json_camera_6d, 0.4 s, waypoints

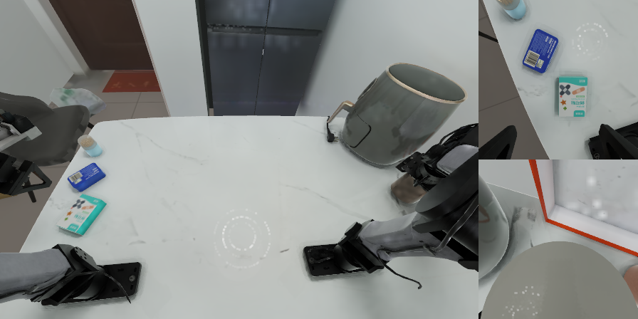R 553 59 571, 56 24 80, 45 72 -53, 83. L -477 41 429, 5 35 94, 96 23 -13, 86. Camera 568, 4 -60 -80
{"right": {"position": [0.553, 0.059, 0.571], "rotation": [0.697, -0.656, -0.289, 0.452, 0.715, -0.533], "gripper": 0.083}, "left": {"position": [-0.477, 0.041, 0.429], "rotation": [0.265, -0.909, 0.322, 0.963, 0.234, -0.133], "gripper": 0.086}}

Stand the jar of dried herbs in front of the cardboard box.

{"right": {"position": [0.602, 0.075, 0.575], "rotation": [0.722, -0.552, -0.416, 0.261, 0.775, -0.576], "gripper": 0.079}, "left": {"position": [-0.477, 0.041, 0.429], "rotation": [0.264, -0.909, 0.323, 0.964, 0.233, -0.131], "gripper": 0.087}}
